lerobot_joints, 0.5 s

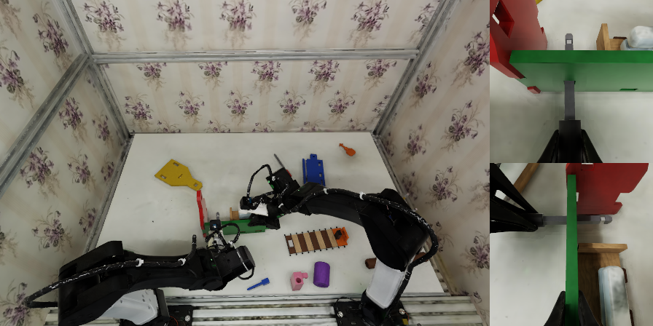R joints 37 105 63 -19 -36 -46, 265 28 76, -3 70 -71, 100 6 1, 11. L joints -68 76 29 -23 -43 -64, 194 134 45, 72 5 -69, 7 -100 1, 20. Camera -149 59 875, 64 -2 -77, -2 -100 0
{"right_j1.pos": 37.1, "right_j2.pos": 104.6, "right_j3.pos": 63.3, "right_j4.pos": -19.3, "right_j5.pos": -35.6, "right_j6.pos": -45.5, "right_grip.pos": 12, "left_j1.pos": -67.6, "left_j2.pos": 76.2, "left_j3.pos": 28.8, "left_j4.pos": -23.3, "left_j5.pos": -42.8, "left_j6.pos": -64.5, "left_grip.pos": 21}

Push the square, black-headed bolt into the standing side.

{"right_j1.pos": 37.0, "right_j2.pos": 105.1, "right_j3.pos": 62.4, "right_j4.pos": -20.7, "right_j5.pos": -35.2, "right_j6.pos": -45.2, "right_grip.pos": 0, "left_j1.pos": -60.5, "left_j2.pos": 78.4, "left_j3.pos": 28.8, "left_j4.pos": -14.4, "left_j5.pos": -41.5, "left_j6.pos": -53.7, "left_grip.pos": 7}
